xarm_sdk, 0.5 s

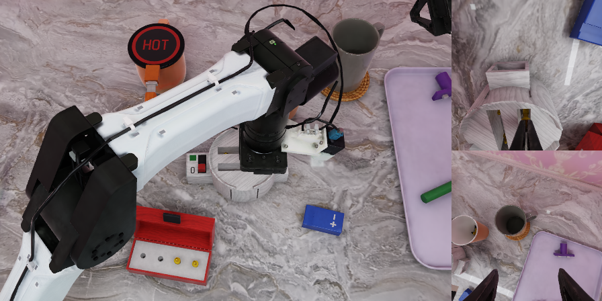R 438 -270 260, 52 18 -84, 33 -94 1, 64. L 300 -35 71, -1 2 -100, -100 2 1, 3. Camera -5 1 723, 45 2 -89, 1 -100 -2
right.set_servo_cartesian([437.9, -270.3, 260.4, 179.6, -33.3, 19.6])
right.set_gripper_position(576)
left.set_servo_cartesian([300.0, -34.6, 71.4, 179.5, 1.0, -90.9])
left.set_gripper_position(30)

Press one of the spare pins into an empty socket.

right.set_servo_cartesian([438.1, -270.4, 260.4, 179.6, -33.4, 19.6])
right.set_gripper_position(580)
left.set_servo_cartesian([301.8, -35.9, 62.0, 179.8, 0.7, -90.7])
left.set_gripper_position(0)
